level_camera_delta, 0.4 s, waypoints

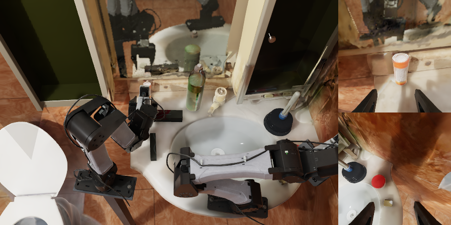R 419 799 309, 63 67 41, 55 0 -84, 59. L -97 974 620, -2 32 95, 99 10 -2, 56. Camera 1051, 0 87 50, 100 0 0

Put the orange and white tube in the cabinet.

R500500500500500500499 L507494503503504497501
